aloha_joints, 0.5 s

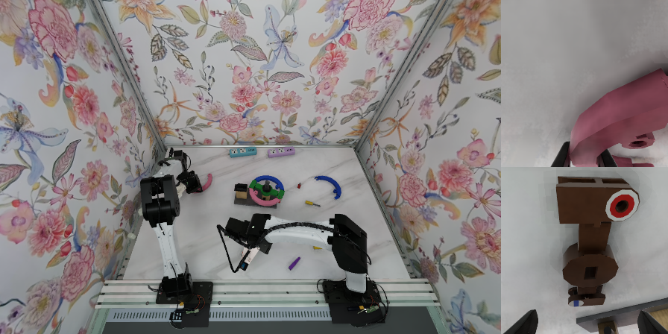R joints 71 112 86 -60 19 -82, 178 40 71, 33 -5 -94, 45 89 11, 76. L joints 8 128 96 -53 19 -107, 447 315 18, 15 -31 -94, 91 42 0, 19. Camera -128 70 892, 63 -1 -77, -1 -100 0
[0.146, 2.232, 1.673, -0.919, 0.336, -1.874, 0.20, 1.237, 1.961, 1.503, -1.041, 0.337, -1.427, 0.81]

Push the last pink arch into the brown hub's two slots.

[0.146, 2.231, 1.673, -0.919, 0.336, -1.874, 0.00, 1.286, 1.923, 1.430, -0.944, 0.441, -1.774, 0.81]
